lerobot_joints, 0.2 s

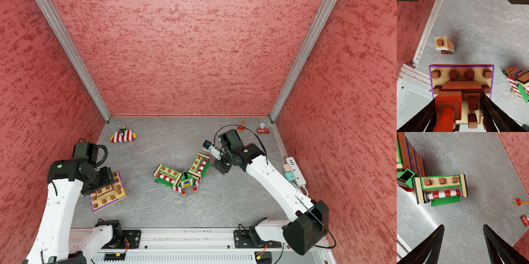R joints 29 76 71 -55 -1 -30, 284 -141 194, 42 26 -87, 81 -54 24, 68. L joints 6 58 68 -87 -6 -22, 165 339 206, 22 12 -97, 48 -88 0, 63. Camera -122 -36 893, 63 -1 -77, -1 -100 1
{"right_j1.pos": 29.0, "right_j2.pos": 76.1, "right_j3.pos": 70.7, "right_j4.pos": -54.7, "right_j5.pos": -0.9, "right_j6.pos": -30.1, "right_grip.pos": 74, "left_j1.pos": 5.8, "left_j2.pos": 58.3, "left_j3.pos": 68.4, "left_j4.pos": -86.6, "left_j5.pos": -5.8, "left_j6.pos": -22.2, "left_grip.pos": 68}

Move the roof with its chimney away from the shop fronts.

{"right_j1.pos": 29.0, "right_j2.pos": 76.1, "right_j3.pos": 70.7, "right_j4.pos": -54.7, "right_j5.pos": -0.9, "right_j6.pos": -30.1, "right_grip.pos": 75, "left_j1.pos": 8.1, "left_j2.pos": 59.2, "left_j3.pos": 70.4, "left_j4.pos": -87.3, "left_j5.pos": -5.4, "left_j6.pos": -20.4, "left_grip.pos": 54}
